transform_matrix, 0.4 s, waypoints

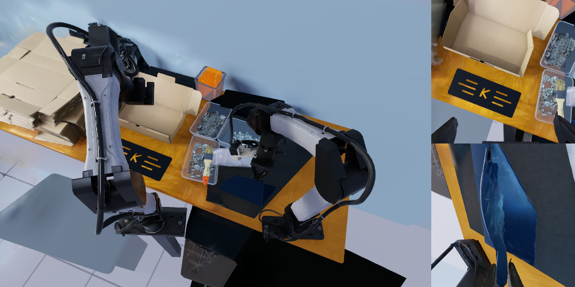R 145 -113 91, -37 8 -93, 86 -36 -37, 9. L 275 275 306, 46 -1 -89, 2 -100 2, 92. Camera -195 40 836, 53 -1 -85, 3 -100 3
right matrix: 0.359 0.859 -0.365 0.145 0.931 -0.356 0.078 -0.113 -0.063 -0.368 -0.928 0.091; gripper: 0.009
left matrix: 0.889 0.020 0.457 0.275 0.027 -1.000 -0.009 0.275 0.457 0.020 -0.889 0.306; gripper: 0.092

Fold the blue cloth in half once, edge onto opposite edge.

right matrix: 0.338 0.856 -0.392 0.169 0.941 -0.315 0.125 -0.114 -0.016 -0.411 -0.912 0.080; gripper: 0.000
left matrix: 0.889 0.020 0.458 0.275 0.027 -1.000 -0.009 0.275 0.458 0.020 -0.889 0.306
